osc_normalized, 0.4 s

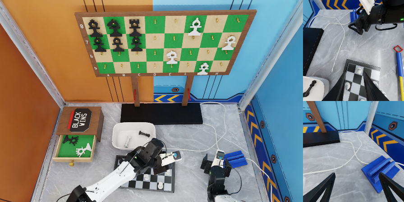R 371 -337 80, 87 -29 -39, -29 -96 6, 94. L 321 -89 153, 19 -64 -74, -98 -18 -10, 40. Camera 4 -18 1129, 57 1 -82, 1 -100 -1

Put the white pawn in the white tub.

[0.000, 0.000, 0.000, 0.000, 0.000, 0.000, -1.00, -0.008, 0.004, -0.054, 0.025, 0.021, -0.005, 0.16]
